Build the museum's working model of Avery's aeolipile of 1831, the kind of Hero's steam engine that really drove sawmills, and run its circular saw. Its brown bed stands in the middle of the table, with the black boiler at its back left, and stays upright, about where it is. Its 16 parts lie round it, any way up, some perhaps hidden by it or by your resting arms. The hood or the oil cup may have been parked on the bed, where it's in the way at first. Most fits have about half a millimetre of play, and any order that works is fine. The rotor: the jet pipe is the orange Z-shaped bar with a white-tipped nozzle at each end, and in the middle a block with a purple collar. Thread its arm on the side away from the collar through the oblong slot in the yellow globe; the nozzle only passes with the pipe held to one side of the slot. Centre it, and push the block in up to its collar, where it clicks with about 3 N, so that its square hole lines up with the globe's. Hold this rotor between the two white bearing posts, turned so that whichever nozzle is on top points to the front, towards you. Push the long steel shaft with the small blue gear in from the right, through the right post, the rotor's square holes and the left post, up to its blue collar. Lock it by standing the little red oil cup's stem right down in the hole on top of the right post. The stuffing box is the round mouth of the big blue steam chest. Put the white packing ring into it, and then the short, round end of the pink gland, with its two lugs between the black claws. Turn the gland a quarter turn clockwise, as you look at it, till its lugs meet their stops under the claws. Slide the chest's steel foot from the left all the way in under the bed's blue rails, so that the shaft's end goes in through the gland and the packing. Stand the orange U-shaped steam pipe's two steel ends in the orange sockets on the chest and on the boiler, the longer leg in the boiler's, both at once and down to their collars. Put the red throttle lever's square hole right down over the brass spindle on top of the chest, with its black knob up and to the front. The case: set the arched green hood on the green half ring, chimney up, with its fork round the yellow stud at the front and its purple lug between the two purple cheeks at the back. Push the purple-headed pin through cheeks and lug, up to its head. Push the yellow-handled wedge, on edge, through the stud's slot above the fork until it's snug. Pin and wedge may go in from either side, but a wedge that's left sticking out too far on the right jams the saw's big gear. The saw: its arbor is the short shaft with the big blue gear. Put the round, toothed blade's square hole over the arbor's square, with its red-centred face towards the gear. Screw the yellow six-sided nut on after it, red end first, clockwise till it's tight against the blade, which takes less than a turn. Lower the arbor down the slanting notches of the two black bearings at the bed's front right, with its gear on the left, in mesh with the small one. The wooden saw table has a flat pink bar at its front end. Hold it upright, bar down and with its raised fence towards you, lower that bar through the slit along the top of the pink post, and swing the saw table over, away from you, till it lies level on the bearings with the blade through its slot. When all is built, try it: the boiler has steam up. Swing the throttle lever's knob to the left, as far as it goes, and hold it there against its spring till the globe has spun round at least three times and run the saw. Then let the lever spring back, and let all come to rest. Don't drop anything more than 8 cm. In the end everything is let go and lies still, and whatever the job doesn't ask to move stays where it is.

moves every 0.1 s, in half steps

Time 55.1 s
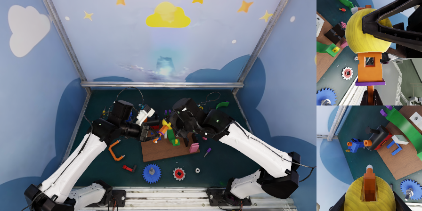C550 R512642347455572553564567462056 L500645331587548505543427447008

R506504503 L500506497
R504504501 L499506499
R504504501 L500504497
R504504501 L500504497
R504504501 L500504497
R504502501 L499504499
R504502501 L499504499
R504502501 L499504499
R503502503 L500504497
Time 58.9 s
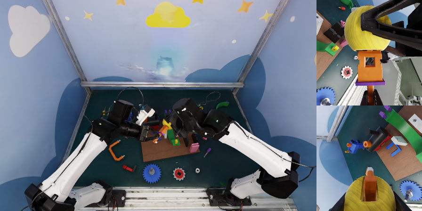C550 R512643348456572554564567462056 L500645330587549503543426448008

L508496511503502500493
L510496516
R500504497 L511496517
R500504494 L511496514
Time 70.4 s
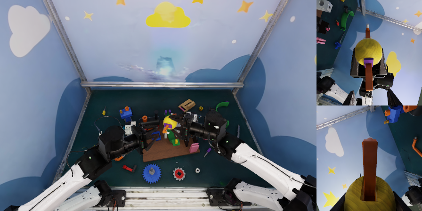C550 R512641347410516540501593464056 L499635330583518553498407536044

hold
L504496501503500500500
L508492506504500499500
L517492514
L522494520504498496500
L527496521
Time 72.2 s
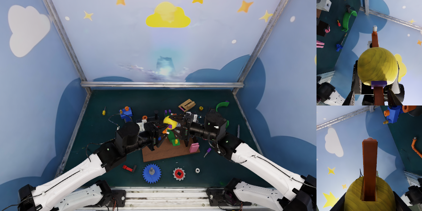C550 R512642347410517540501593464056 L510640336583521552500407538044

L497484503
L497486503
L497486503
L499488501
L499488501
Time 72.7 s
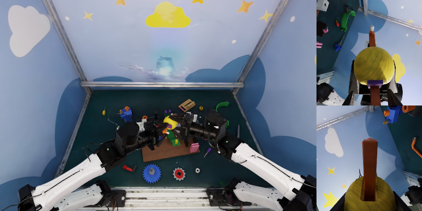C550 R512642347410517540502593464056 L510639337583520552499407537044

L499494501
hold
hold
hold
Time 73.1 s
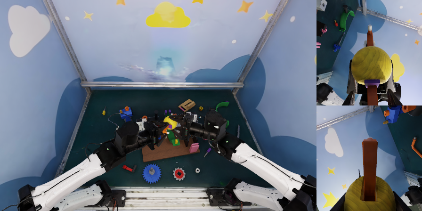C550 R512642347410517540502593464056 L510639337583519553498407537044

L500500500499502501460
L500500500500502500460
L500500497499502501477
L500504497499502501489
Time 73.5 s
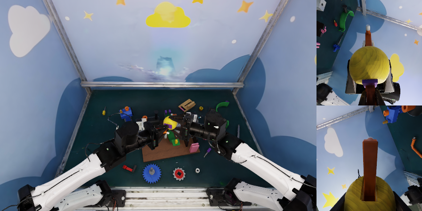C550 R512642347410517540502593464056 L510638337583519553498407537012

L500504497499502501489
L500504497499502501489
L501504499
hold
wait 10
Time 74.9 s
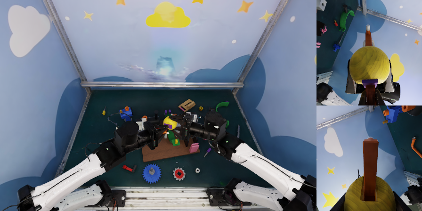C550 R512642347410517539502593464056 L510638337583519552498407537012

R500498500500502500514
R500500500500502500514
R506502494499500499511
R511504489497498497500 L497494503
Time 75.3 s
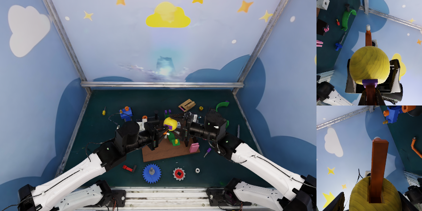C550 R512642347410517540502593464068 L510639336583521551500408538012

R526502480 L497494503
R537500475 L497494503
R536500476 L496494504
R531498478 L496496504
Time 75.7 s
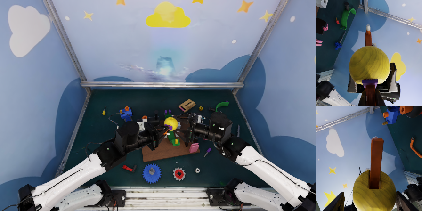C550 R517641345410517541501593464069 L510639336584520550500407538012

R524500482499496499500 L497498503
R523500483 L497498503
R521502485499498499500 L497498503
R520508483
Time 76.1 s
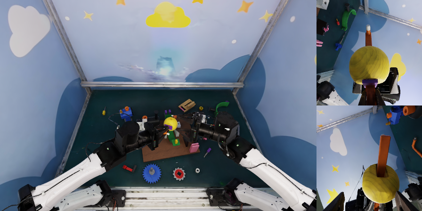C550 R520638344410514542499594466069 L510639336583521551500408538012

R513516485496496496500 L499496501
R513518485494496494500 L499494501
R513518485493496496500 L500494500
R511518486493496496500 L500496500
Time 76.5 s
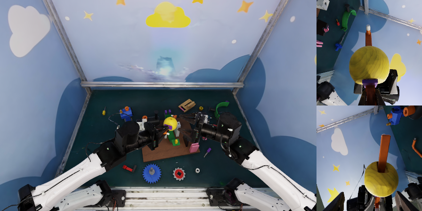C550 R523637344410514542499594467069 L510639337583521551500408538012

R509518486493496496500 L500494500
R503520486493496496500 L500496500
R501522487493496496500 L500496500
R500520489493496496500 L500496500
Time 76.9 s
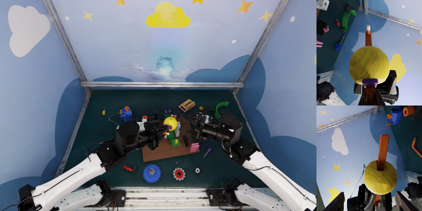C550 R523637343410514542499594467069 L510639337583521551500407538012

R500518489493496496500
R500516492496498496500
R501512493
R500506497
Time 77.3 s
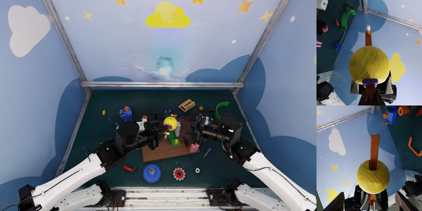C550 R523639342410516541501593465069 L510639337583520551499407537012

hold
hold
hold
hold
R516518507500506489500
